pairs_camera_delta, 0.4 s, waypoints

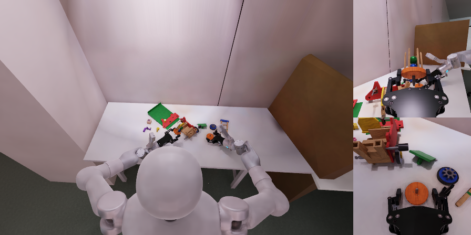R 260 143 1285, -55 -19 81, 77 -50 40, 69. L -4 100 1118, 83 -56 0, 46 68 -57, 53. Camera 1109, -1 -63 -78

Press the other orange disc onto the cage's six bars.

R: position x=+0 y=-1 z=+0 rotation rx=+0.0 ry=-0.3 rz=-0.3 grip=-27 | L: position x=+0 y=+0 z=+0 grip=-12
